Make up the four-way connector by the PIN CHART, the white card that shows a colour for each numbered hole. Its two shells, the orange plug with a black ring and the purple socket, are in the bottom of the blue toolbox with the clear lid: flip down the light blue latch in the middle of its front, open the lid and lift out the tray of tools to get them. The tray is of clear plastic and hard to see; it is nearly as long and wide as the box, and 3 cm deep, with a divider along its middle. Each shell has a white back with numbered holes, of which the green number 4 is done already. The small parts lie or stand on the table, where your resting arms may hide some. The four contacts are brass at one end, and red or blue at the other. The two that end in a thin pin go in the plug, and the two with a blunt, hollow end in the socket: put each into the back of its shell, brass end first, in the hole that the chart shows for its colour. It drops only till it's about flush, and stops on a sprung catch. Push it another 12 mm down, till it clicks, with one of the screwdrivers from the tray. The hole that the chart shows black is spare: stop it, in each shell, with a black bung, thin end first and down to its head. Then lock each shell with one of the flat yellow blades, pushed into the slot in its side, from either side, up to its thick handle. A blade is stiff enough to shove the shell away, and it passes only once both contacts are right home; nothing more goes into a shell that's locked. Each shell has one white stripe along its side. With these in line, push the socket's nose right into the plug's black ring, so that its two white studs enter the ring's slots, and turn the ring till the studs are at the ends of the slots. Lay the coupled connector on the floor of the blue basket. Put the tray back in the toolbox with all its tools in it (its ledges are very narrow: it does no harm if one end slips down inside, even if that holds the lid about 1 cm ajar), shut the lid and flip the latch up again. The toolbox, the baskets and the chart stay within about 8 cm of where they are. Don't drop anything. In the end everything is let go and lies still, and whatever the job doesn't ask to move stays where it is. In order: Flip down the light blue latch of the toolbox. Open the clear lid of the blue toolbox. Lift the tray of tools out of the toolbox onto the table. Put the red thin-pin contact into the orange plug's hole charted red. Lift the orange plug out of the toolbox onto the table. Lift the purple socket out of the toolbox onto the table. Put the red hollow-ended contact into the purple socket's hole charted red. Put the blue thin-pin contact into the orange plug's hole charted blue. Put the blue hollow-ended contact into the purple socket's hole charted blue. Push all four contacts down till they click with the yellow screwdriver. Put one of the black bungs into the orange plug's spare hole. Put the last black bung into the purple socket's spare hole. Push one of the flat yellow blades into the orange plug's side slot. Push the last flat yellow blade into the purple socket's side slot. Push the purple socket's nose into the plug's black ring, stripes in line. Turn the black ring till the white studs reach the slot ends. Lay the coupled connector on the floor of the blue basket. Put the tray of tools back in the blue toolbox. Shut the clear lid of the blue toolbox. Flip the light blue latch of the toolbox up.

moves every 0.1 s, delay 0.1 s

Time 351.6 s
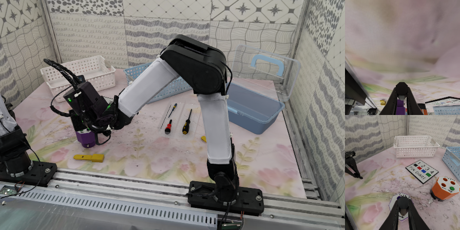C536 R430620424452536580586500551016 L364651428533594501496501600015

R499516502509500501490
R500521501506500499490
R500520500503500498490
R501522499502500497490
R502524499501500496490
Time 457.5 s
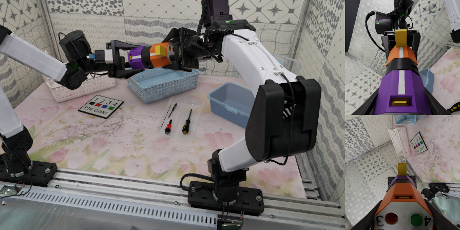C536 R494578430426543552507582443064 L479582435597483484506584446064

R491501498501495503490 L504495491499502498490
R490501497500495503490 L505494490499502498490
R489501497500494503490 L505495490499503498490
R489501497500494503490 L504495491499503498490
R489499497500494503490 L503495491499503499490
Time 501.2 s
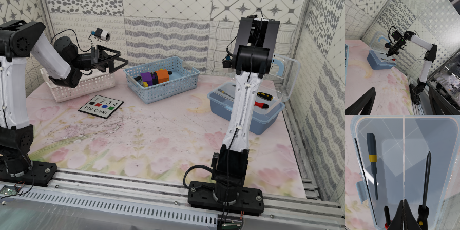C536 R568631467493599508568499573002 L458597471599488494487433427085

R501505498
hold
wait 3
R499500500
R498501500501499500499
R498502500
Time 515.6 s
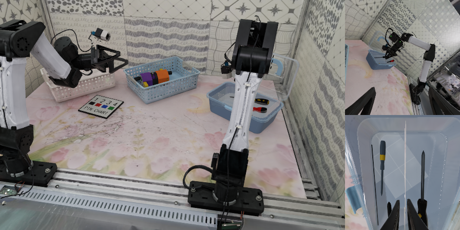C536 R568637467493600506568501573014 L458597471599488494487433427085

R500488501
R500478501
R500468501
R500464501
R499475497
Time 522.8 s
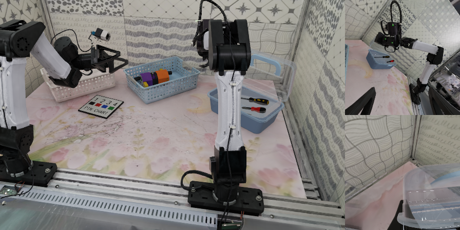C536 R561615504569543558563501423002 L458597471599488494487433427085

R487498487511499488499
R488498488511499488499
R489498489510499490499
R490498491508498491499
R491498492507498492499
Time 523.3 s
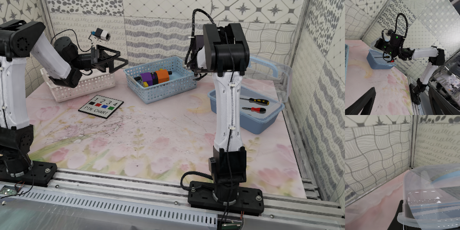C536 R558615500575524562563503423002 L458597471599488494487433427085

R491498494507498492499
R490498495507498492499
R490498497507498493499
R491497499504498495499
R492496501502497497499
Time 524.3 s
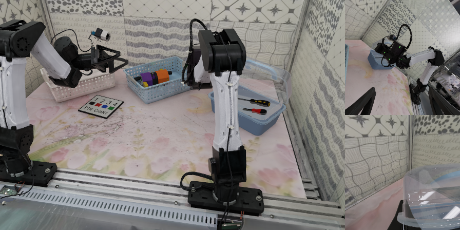C536 R557616496577510562562504422002 L458597471599488494487433427085

R493497504500496499499
R495497503500497500499
R497498503
R498499502
R499499502
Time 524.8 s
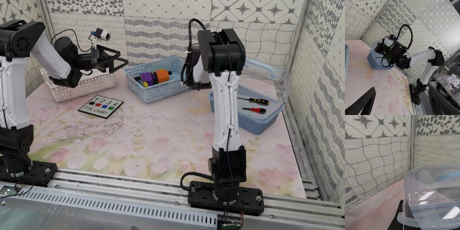C536 R555616497576510564564504423002 L458597471599488494487433427085

hold
R500499501500499500535
R500499500500500500535
R500499500501500501523
hold
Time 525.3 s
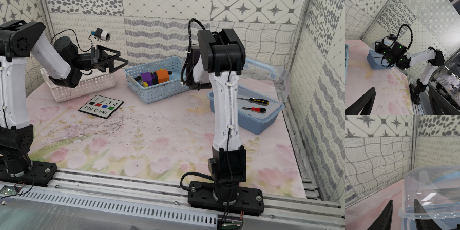C536 R555616497575510565565501424036 L458597471599488494487433427085

hold
hold
R492498492
R483497485
R476497477
R475496472
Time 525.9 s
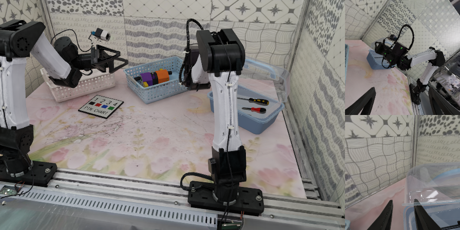C536 R549615495573510567567504426036 L458597471599488494487433427085

R479494471499503500500
R482492470499505499500
R484485469499505499500
R486480468498505499500
R494473473498505499500
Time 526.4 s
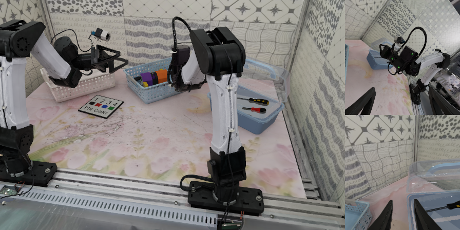C536 R539610487572509568568506427036 L458597471599488494487433427085

R501469479497505499500
R514471491496505498500
R521472503495504498500
R526477509494502500500
R530483509491500501500
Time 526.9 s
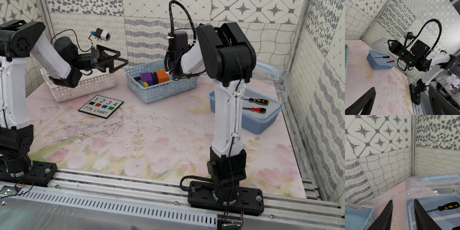C536 R541595484574509566566507425036 L458597471599488494487433427085

R528490506487496504500
R523495505485493507500
R522499503483491509500
R522502502482491510500
R522507501481490510500
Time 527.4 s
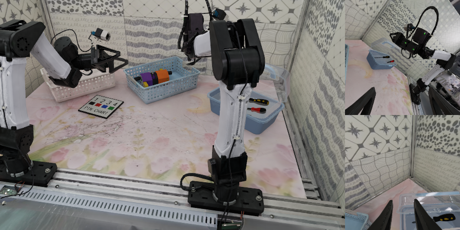C536 R551588486569522568570503428036 L458597471599488494487433427085

R520508500480490511500
R517510498480490511500
R515509498481490511500
R518513498484492509500
R522517500487493507500
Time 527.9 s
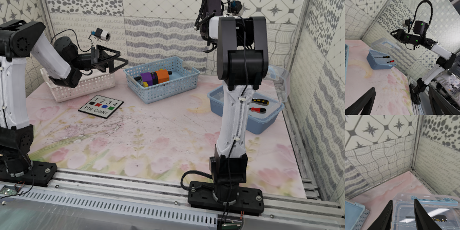C536 R560587487558542569576501435036 L458597471599488494487433427085

R528523502489495504500
R531525506492496502500
R532527509494497501500
R532528511496497500500
R517533501497498500464
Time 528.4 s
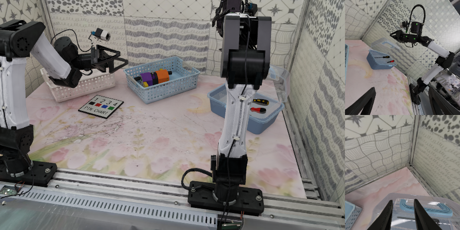C536 R572592488555550567578500437036 L458597471599488494487433427085

R502537490497498499464
R486537480497498499485
R479524475
R475528472
R477531472
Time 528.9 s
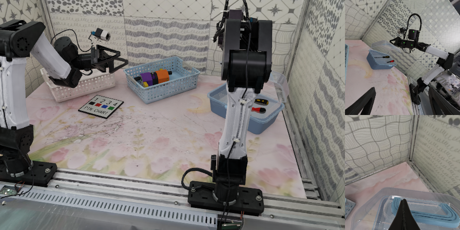C536 R568603481552551569580499440000 L458597471599488494487433427085

R481533474
R483533475499503499500
R486533477501504499500
R489529480502504499500
R495520485502505499500
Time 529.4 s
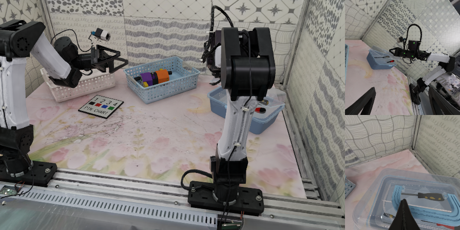C536 R558617471551554568581497442000 L458597471599488494487433427085

R498514489503505499500
R499511492504505499500
R500511492503504498500
R501512493502503498500
R501514492
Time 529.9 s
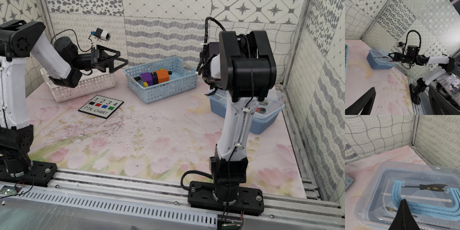C536 R556621469552551568580499440000 L458597471599488494487433427085

R500516492
R500516492497502499500
R500518492496502499500
R500520491496502499500
R500523491495502499500
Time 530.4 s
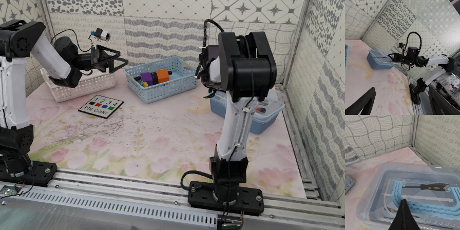C536 R556622469553548570579501439000 L458597471599488494487433427085

R500525490495501499500
R500524491494501499500
R501524491493501499500
R501523491492501499500
R501523491492501499500
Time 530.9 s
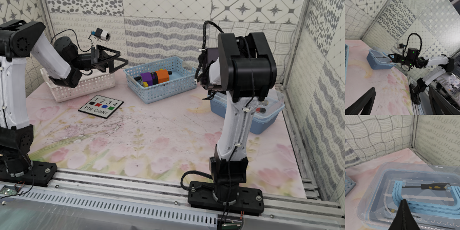C536 R555622468553546571579503439000 L458597471599488494487433427085

R501523491492501499500
R501523491492501499500
R501522491492501500500
R502515493494501500500
R502513494495500500500
R501512494494500500500
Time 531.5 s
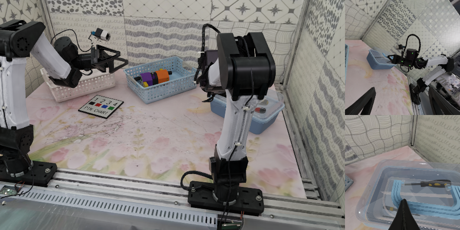C536 R555625468554547570579501438000 L458597471599488494487433427085

R501512494495500500500
R501512494494500500500
R502511494495500499500
R502510495495500499500
R501510495495500500500
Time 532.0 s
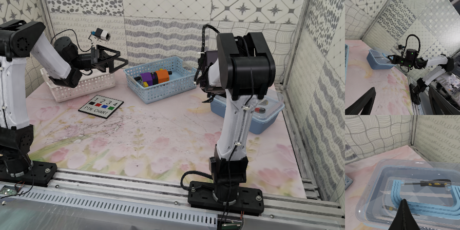C536 R555625468554548569579501438000 L458597471599488494487433427085

R501500495495500500500
R501490495495500500500
R495485488496499499500
R488482481498498499500
R482487475501497499500
R479491472504497499500
R485501473506499500500
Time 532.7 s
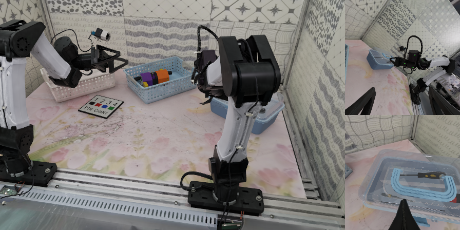C536 R551627460552554567581494442000 L458597471599488494487433427085

R490502478508500500500
R495504483510501501500
R495504488513501502500
R496495497515502503500
R497492503516502504500
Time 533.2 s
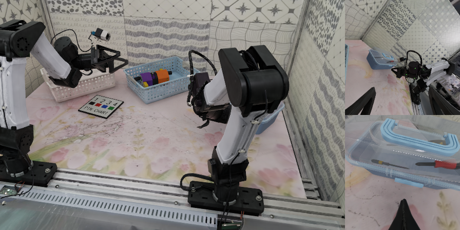C536 R547642445550560563583487446000 L458597471599488494487433427085

R498490507517502504500
R501491513516502503500
R503492519515501503500
R505487526515501503500
R505483528515501503500
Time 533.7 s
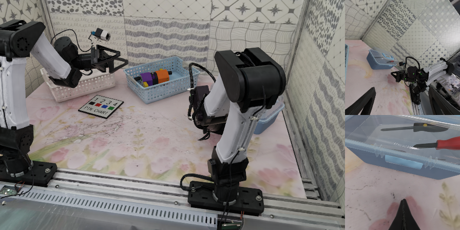C536 R548649441550560563583489445000 L458597471599488494487433427085

R505478530515500502500
R505476531514499502500
R505472530514499502500
R504469530513498501500
R501464529513498501500
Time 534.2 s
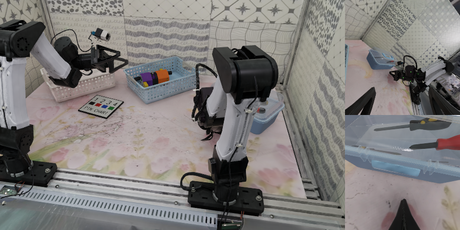C536 R551651443550560563582490443000 L458597471599488494487433427085

R500461529514498501500
R501460527513499501500
R502460526513499501500
R504462526512499501500
R505465525512499501500
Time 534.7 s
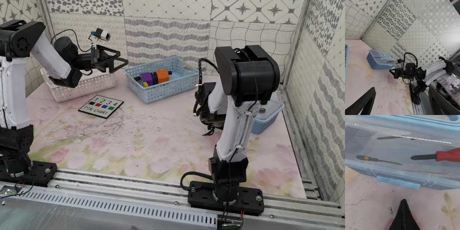C536 R552647446549559564582492444000 L458597471599488494487433427085

R504467524512499500500
R502468523512499500500
R500468523512499500500
R500468522512499500500
R500469522513499500500
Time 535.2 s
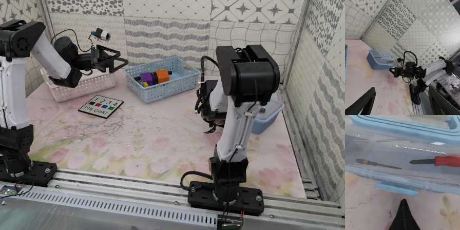C536 R553647447549559564583491444000 L458597471599488494487433427085

R500469521513499500500
R500472519512500501500
R500478514509500501500
R500487509506500500500
R501493505504500500500
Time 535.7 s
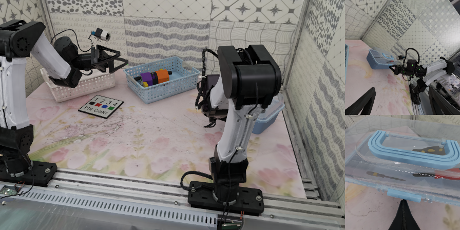C536 R553640452548554569583497444000 L458597471599488494487433427085

R501497502
hold
hold
R500502499
R500502498
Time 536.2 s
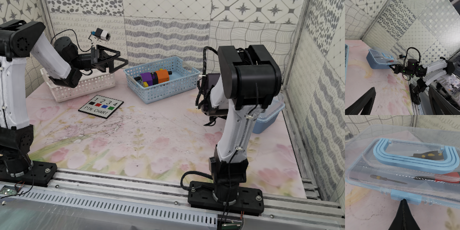C536 R553639453548552571583499444000 L458597471599488494487433427085

R500502498
R500502498
R500502498
R500502498
R500502498
R500502498
R500502498
R500502498
R500502498
R500502498
R500502498
R493498492499501500540
R487495485499501500540
R482487479499501500536
R481483476498501500511
R483482474496502500506
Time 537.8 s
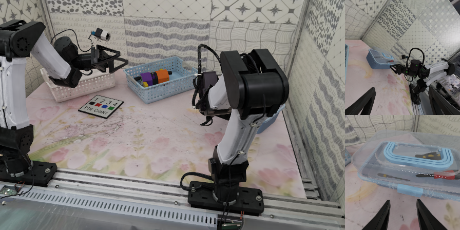C536 R548634450547550573584500446047 L458597471599488494487433427085

R484482474495503499500
R491488482495504499500
R498495488496504499500
R504502492496504498500
R503501496497502499500
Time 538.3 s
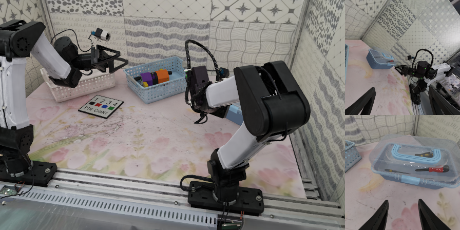C536 R543628443548551571583499445050 L458597471599488494487433427085

hold
hold
R499497501
R499496502
R499497502
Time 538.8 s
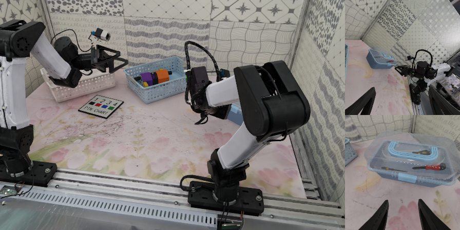C536 R544628442549552570583498444050 L458597471599488494487433427085

hold
hold
hold
hold
hold
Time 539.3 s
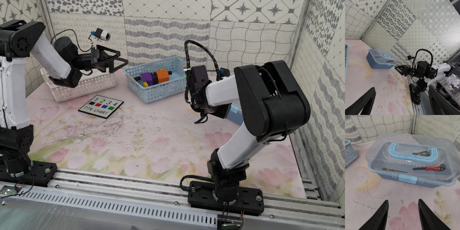C536 R544628442549552570583498444050 L458597471599488494487433427085

hold
hold
hold
hold
hold
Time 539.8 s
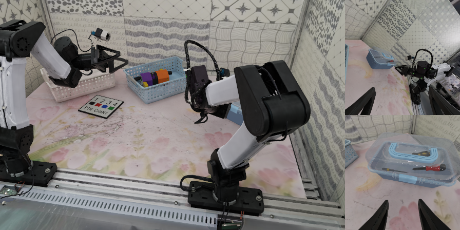C536 R544628442549552570583498444050 L458597471599488494487433427085

hold
hold
hold
hold
hold
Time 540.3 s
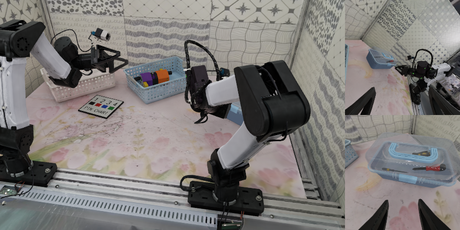C536 R544628442549552570583498444050 L458597471599488494487433427085

done
